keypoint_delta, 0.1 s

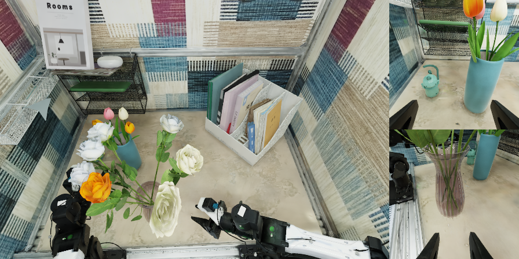R 10 722 221, -88 32 35, 38 2 93, 39. L -373 690 360, -5 10 99, 100 -1 5, 92. Camera 886, 0 78 63, 100 0 0

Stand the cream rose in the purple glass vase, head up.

R504504495500507489501506498 L500500500
